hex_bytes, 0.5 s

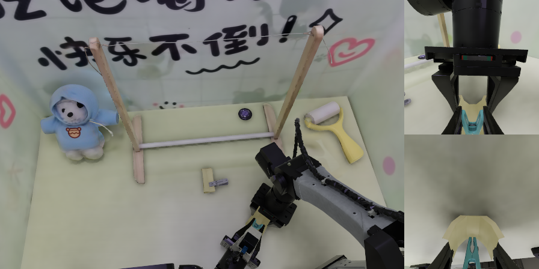R 151 820 149, -23 95 -23, 80 4 -60, 48. L 131 793 122, 60 10 80, 80 1 -60, 26. Camera 852, -1 90 43, 100 1 0

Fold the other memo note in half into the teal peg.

8018028057F97F280B9D9800800800800800800BDA
